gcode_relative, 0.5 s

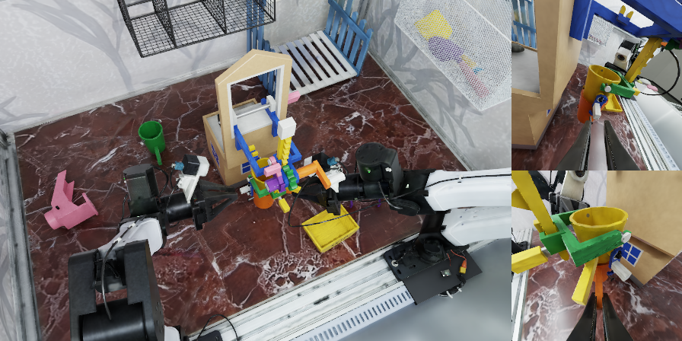R 212 -62 121, 47 80 -37, 86 -51 -2, 9. L 253 85 148, -7 -99 -12, -94 2 35, 19. Camera -105 181 857, 47 -21 -86, -40 -92 0

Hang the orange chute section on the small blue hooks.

T1 G91 G1 X-0.6 Y-0.7 Z-4.8 A-0.1 B-0.3 C-4.1 S0.0
T2 G91 G1 X0.0 Y0.0 Z0.0 A0.0 B0.0 C0.0 S18.9
